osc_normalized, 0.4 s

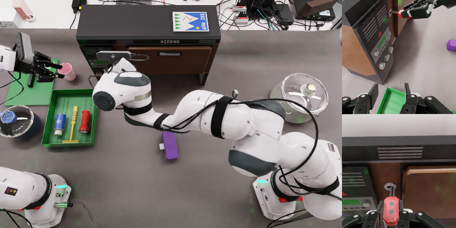R 503 174 302, 82 0 -57, 0 -100 1, 28. L 448 427 319, 23 -63 -74, -94 -35 0, 47. Camera -57 0 1049, 39 -4 -92, -3 -100 3

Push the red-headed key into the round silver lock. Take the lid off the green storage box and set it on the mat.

[-0.001, -0.001, 0.000, 0.000, 0.000, 0.000, 0.80, 0.000, 0.000, 0.000, 0.000, 0.000, 0.000, -0.07]
